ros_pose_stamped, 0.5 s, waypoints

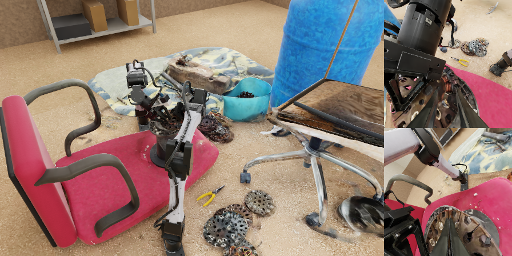R 125 69 334, -47 79 -40, 77 15 -62, 0. L 84 4 340, 67 -44 -60, -60 -79 -9, 30. Camera -88 -1002 1112, 21 75 -63, 96 -27 0
right_pose: {position: {x: 0.1246, y: 0.0687, z: 0.3344}, orientation: {x: -0.648, y: -0.528, z: -0.077, w: 0.544}}
right_gripper: {position: 0.0000}
left_pose: {position: {x: 0.0837, y: 0.0036, z: 0.3397}, orientation: {x: 0.842, y: -0.305, z: 0.433, w: 0.102}}
left_gripper: {position: 0.0296}

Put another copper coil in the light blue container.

right_pose: {position: {x: 0.1261, y: 0.0690, z: 0.3101}, orientation: {x: -0.675, y: -0.520, z: -0.056, w: 0.521}}
left_pose: {position: {x: 0.0873, y: -0.0058, z: 0.3436}, orientation: {x: 0.838, y: -0.306, z: 0.441, w: 0.100}}
left_gripper: {position: 0.0308}
